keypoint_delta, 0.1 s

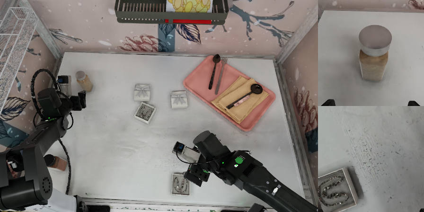R 106 762 147, -41 89 19, 43 0 90, 90. L -362 776 442, 4 52 85, 100 0 -4, 73. Camera 882, -1 90 44, 100 1 0

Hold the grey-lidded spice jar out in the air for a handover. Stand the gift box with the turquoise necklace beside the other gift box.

R507504444512495458451494485 L500500500504500500496500500
